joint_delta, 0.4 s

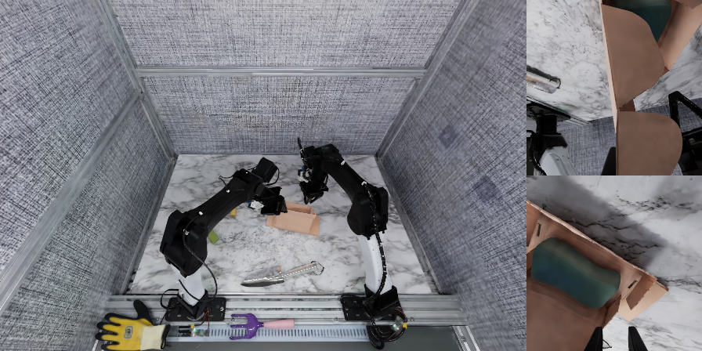R joints 22 131 126 -90 -10 3, 375 -119 106, -17 12 -98, 30 -94 -17, 19. L joints -35 103 89 -53 32 -116, 292 -8 172, -2 -63 -78, 96 -22 16, 2. Camera -124 72 881, 64 0 -77, 0 -100 0

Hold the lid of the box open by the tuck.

R521534517496492284512 L499502502494495497498
